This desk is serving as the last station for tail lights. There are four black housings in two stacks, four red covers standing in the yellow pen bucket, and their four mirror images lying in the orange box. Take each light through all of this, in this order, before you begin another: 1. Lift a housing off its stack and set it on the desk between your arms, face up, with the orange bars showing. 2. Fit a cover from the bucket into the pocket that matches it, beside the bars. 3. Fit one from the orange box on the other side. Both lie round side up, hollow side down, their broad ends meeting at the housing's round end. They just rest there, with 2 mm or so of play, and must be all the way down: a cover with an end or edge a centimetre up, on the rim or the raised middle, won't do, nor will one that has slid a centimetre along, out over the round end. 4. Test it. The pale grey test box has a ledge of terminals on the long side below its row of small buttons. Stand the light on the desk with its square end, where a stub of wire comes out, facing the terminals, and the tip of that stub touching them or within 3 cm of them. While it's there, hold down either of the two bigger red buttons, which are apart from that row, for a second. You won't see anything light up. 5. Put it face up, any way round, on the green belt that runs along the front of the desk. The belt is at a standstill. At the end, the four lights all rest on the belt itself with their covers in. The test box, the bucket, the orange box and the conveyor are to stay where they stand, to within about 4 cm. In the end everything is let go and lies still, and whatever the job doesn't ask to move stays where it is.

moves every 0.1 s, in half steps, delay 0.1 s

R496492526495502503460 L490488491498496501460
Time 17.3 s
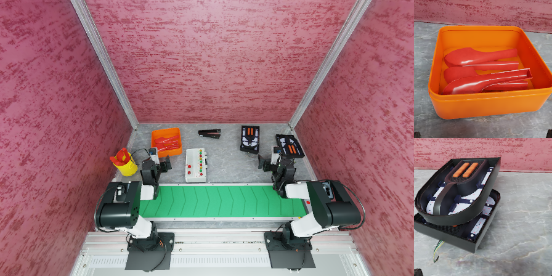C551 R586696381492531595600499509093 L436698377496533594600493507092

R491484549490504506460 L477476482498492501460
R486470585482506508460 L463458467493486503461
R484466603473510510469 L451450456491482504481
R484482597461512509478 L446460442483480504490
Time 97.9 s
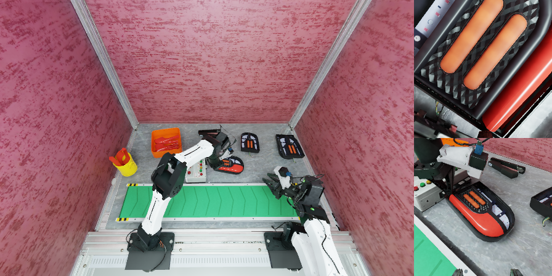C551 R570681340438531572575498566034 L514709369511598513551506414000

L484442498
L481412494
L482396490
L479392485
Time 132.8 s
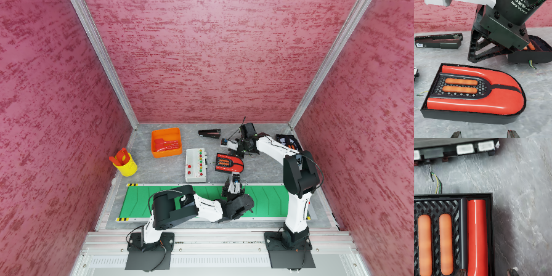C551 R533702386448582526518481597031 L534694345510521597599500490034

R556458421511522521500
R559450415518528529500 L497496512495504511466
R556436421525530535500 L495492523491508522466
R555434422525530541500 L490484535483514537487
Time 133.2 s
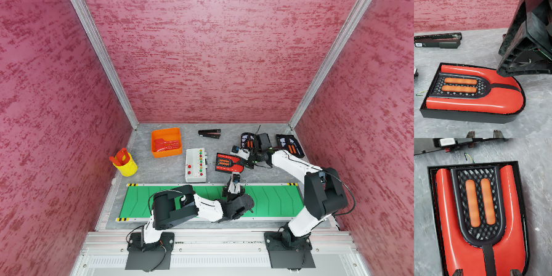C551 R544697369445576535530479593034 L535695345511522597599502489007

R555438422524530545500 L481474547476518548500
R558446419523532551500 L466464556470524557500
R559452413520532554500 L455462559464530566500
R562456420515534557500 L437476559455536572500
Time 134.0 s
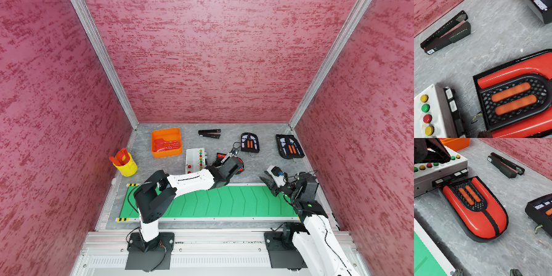C551 R568682342440533573572482567034 L520689368506560580581543461000

R500506482482500525500 L377514515426554553500
R489512487484496515500 L372520493418552543500
R492512492488498509500 L368534475412550535500
R495510497490500506500 L376548451408546526500
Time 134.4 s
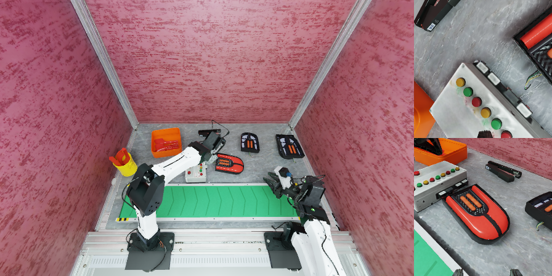C551 R570680340438529573575493566034 L499688377502583555562542434000

R499510498493500504500 L383554430403542518500
R499508498493500503500 L408540417414534509500
R498506500 L433522417426526501500
R500504500 L463510428449520498500
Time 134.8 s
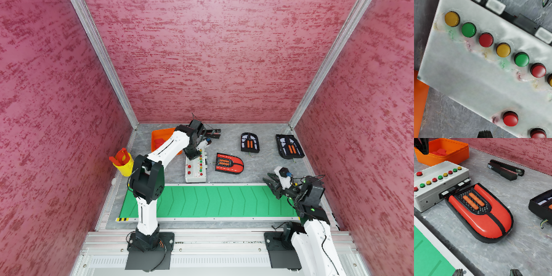C551 R570681340438530572575497566034 L479694375499599515549514414000

L486502445467514499500
L499500459480510497500
L502500472486506497500
R501496502 L503500480490504498500
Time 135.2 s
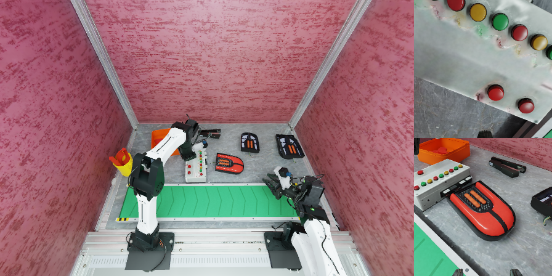C551 R570682339437531572575498566034 L477694370499600505545504411000

R501496502 L502500482492504498500
R501496502 L501500486494504499500
R501496502 L502500492
R501496502 L501500494
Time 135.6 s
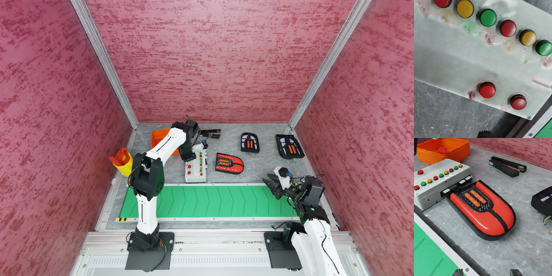C551 R570682340437531571575498566034 L477695368500600501544501410000

R501496502
R501496502
R501496502
R500496502
R500496502
R501496502
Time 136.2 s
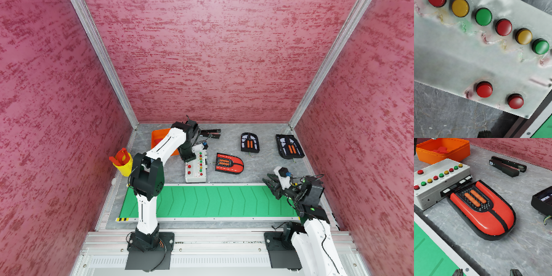C551 R570682339437531571575498566034 L477695368501600501543500410000

R501496502
R501496502
R501496502
R501496502
hold
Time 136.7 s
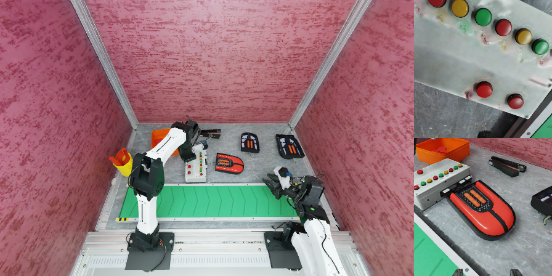C551 R570682340438532571575498566034 L477695368501600501543500410000

hold
hold
hold
hold
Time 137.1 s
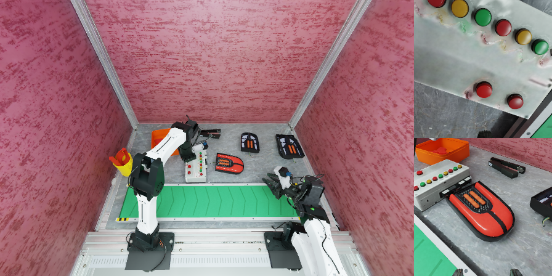C551 R570681340438531572575497566034 L477695368501600501543500410000

L501520502
L503538505
L501536504
L504538507
L506538512
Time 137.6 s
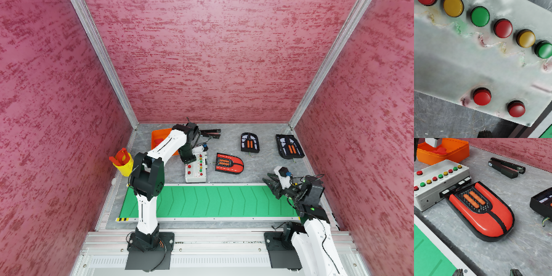C551 R570681340438531572575497566034 L477698367500600500543500410000

L504538509
L503538507
L503536507
L501530504
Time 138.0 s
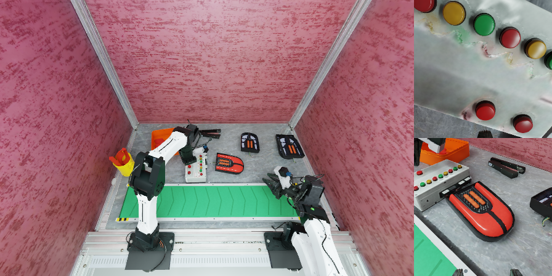C551 R570681340438531572575497566034 L477702368501600501543501410000

L501528504
L501528502
L500526502
L500528502
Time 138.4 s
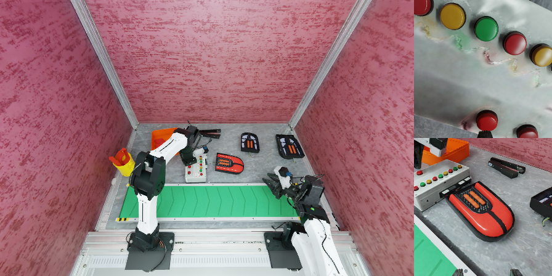C551 R570681340438531572575497566034 L478705368501600502543501410000

L500530502
L500528500
L500524500
L500518500
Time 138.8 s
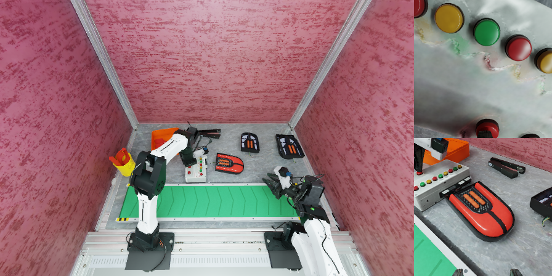C551 R570681340438531572575497566034 L478707369501600502543501410000

L500518500
L500518500
L500518500
L498518500
L499516498
L499512498
L499512498
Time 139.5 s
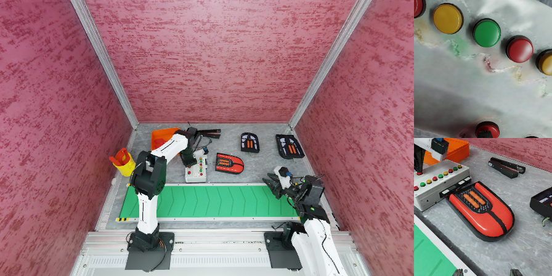C551 R570681340438531572575497566034 L478707369501600502543501410000

L499514498
L499512498
L499512498
L499514498
L499512498
L499512498
L499512498
L499512498
L499514498
L499512498
L499512498
R496502509496494493517 L499488498
R489504520493488488517 L500462498
R485512540487480478509 L530440511498514489540
R480522549484474472500 L561422522499528477540
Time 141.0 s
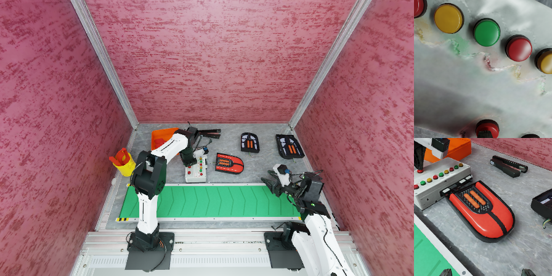C551 R568681343435536567571497570050 L478705369501600501542501409015

R479538565482466463500 L599440533501546459525
R476548575481458457500 L622468531500560449500
R473570580480450452500 L628510524501568445500
R472584578480444452500 L630532522505570442500
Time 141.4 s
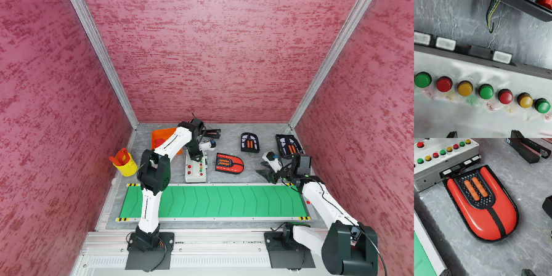C551 R564687359432556548555495583050 L494701376522598500519496402039

R474598566481438457500 L614532521510560447500
R477610554478436462500 L599520525516550450500
R481602526478444470500 L569496522517534463500
R485590505478450479500 L543480520515520473500
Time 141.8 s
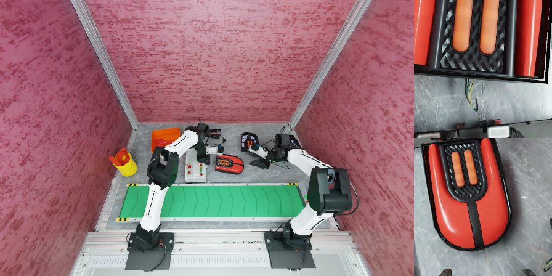C551 R561700374434570527530492595050 L506710377538592493495494400039

R491556477483466486500 L525472514510512482500
R497532469485480492500 L517476508505508487500
R499516461486488497500 L511478505504504491500
R498510467486494499500 L509478506504504493500
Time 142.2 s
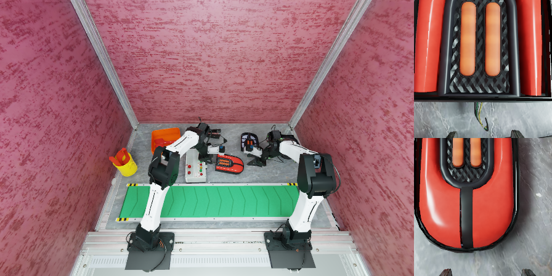C551 R559708377436575515514493599050 L509709378544590494489499401039

R497510470486496499500 L507480506503502495500
R496510472486498499500 L505482505
R497508477488498499500 L503486505
R498508483492498500500 L500492502
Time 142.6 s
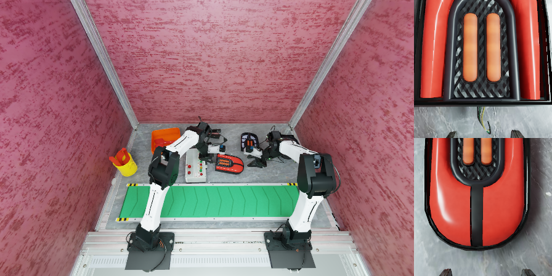C551 R559708375436576511513496599050 L510708379546589494488500401039

R498506489 L498492501
R499506496 L498494500
R499504498 L498496500
L498496500
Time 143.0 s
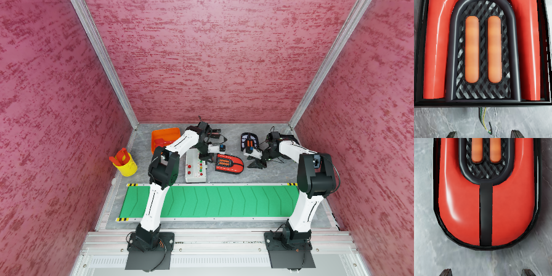C551 R559709373436577509512499599050 L511707379546588495488500401039

L498496500
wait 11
R498520500 L504514501
R498542501 L508530502
R496558501 L508544502
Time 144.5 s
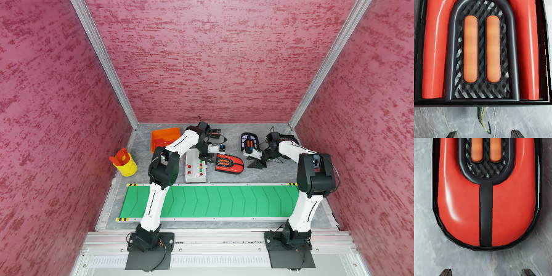C551 R559710373436577509512499599050 L511707379546588494488500401039

R495558503 L508554500
R496538507 L507552497
R497526512 L511546496
R497522512 L512544494
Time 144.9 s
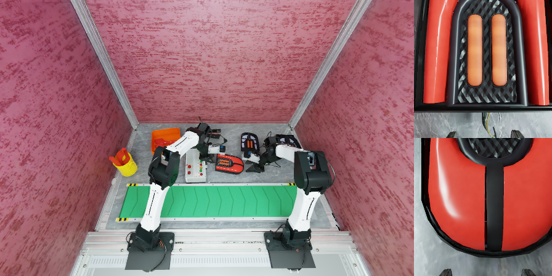C551 R558718372436577507511500599050 L511709380547588496487503401039

R499524506 L511548490493500503500
R500520502 L507548489491500504500
R493514503 L502548490491500504500
R489508504 L500548490491498504500
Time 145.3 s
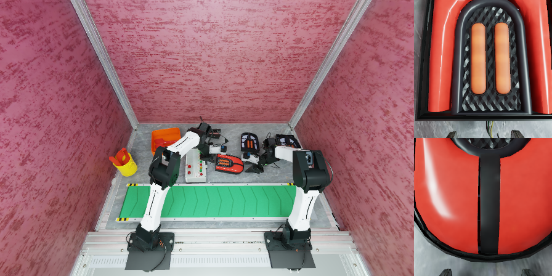C551 R558721373436577508511499599050 L513709380548588498487505401039

R487508503 L500548490491498504500
R487508503 L500548490491498504500
R487508503 L500544490491500504500
R489506502 L500532492493500504500
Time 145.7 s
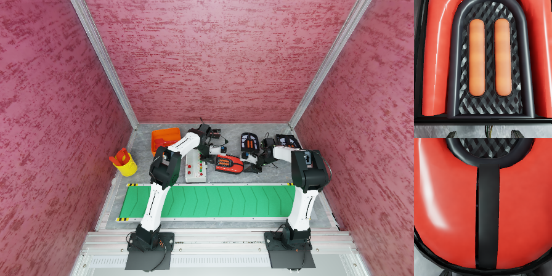C551 R556722374436576508510498599050 L513712380547588496487503401039

R494504501 L501514496
R498504500
R498504500 L500496500
R499504498 L500496502
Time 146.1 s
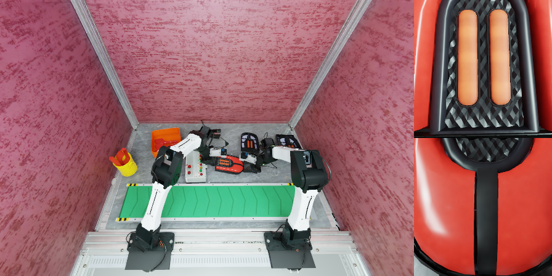C551 R555722374436576508511498599050 L513716379546588494487500401039

R499504498 L498496501
R499504498 L500496502
L500496502
L500496502
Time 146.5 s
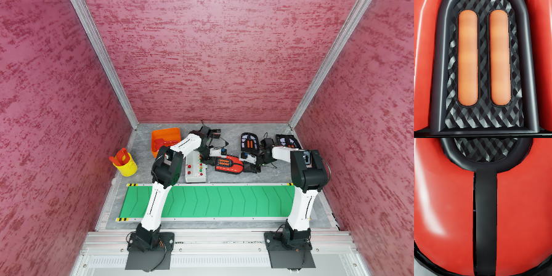C551 R555722374436576509512498599050 L513716379546588494487500401039

L500496502
L500496502
L500496502
L500494502
L500496502
L501494502
L501494502
L501494502
L501494502
L501496502
L501496502
L501496502
L501496502
L501496502
L501496502
L501496502
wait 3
R494496501500500502500 L509496498501500496500
R485492501501500504500 L515494495499502494500
R479486503502498509500 L524490493500504490500
R470478503505496514500 L531486491499506487500
R466464506507494516500 L537474490500506484500
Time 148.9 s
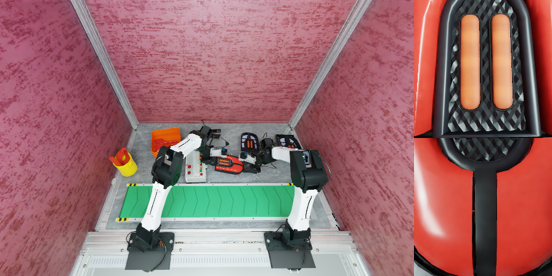C551 R555723374436576509512499599050 L514715379546589494487501401039

R459450507510492521500 L546462488501508480500
R460436505508492520500 L546446488501508480500
R462418505510492521500 L544432488501508480500
R462392505510492521500 L544408486501508480500
R464364506514492520500 L542390485501508480500
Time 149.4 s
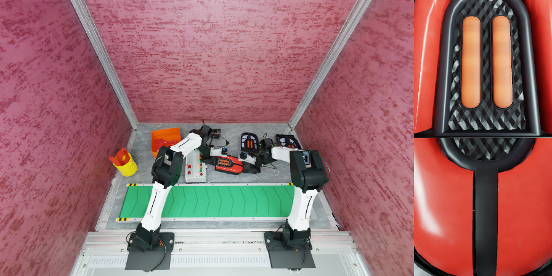C551 R554722372436577507513502599050 L514713379546589493486499401039

R464344506516492520500 L541374481503506480500
R465338502516492520500 L542370477503506478500
R464354498514492520500 L541388475503506480500
R464374494512492519500 L541410473500506482500
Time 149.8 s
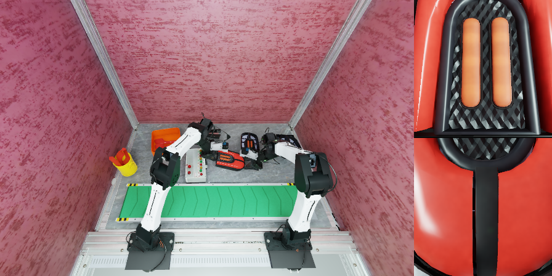C551 R554708373436576508513500599050 L514697379547588495486502401039

R465404492512492519500 L541440473498506483500
R466420496512492519500 L540462477496506483500
R465428502514492520500 L541470481498506481500
R464430506516492520500 L541470485498506481500
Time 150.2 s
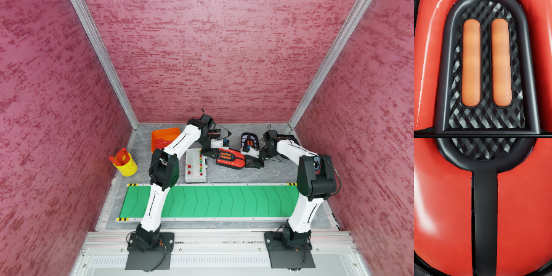C551 R554704371436577506513503599050 L514694377546588494486500401039

R465430508516492520500 L542470487500506482500
R465430510518492521500 L542470487500506482500
R467432511516492520500 L542472489500506482500
R467436511516492520500 L541474491500506482500
